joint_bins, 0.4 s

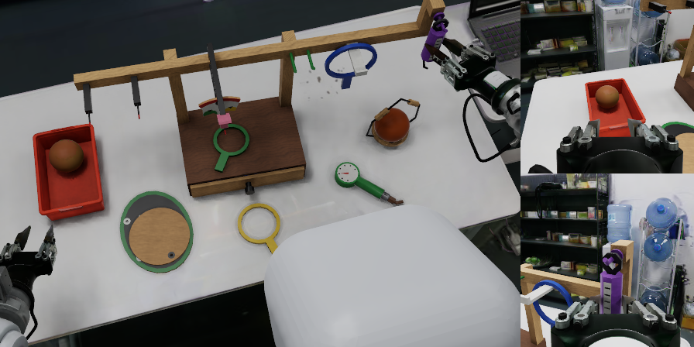R joints -39 4 -11 92 82 6 -13, 612 -442 319, 92 31 -24, 32 -95 -1, 30. L joints 61 1 9 -114 -82 -6 -13, 499 360 179, 83 -20 -53, -23 -97 0, 41. Camera -31 79 1314, 42 -12 -90, -27 -96 0

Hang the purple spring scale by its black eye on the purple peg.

128 128 128 128 129 129 128 148 128 128 128 128 128 128 128 113
